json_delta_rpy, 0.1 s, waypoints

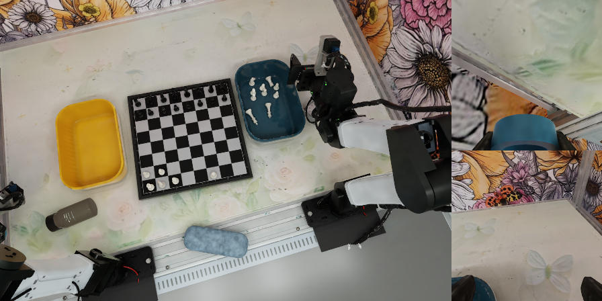R 384 -328 126, 96 -15 -23, -17 -98 -6, 92. L 161 557 63, -17 21 -96, -77 -64 0, 47. Camera -3 14 792, 28 -8 -96, -27 -96 0

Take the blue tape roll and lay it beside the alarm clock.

{"right": {"position": {"x": -10.6, "y": 59.6, "z": 43.5}, "rotation": {"roll": 18.0, "pitch": -10.1, "yaw": 12.8}}, "left": {"position": {"x": 45.5, "y": -63.8, "z": 85.4}, "rotation": {"roll": -14.6, "pitch": -7.0, "yaw": -1.5}, "grip": 0.03}}
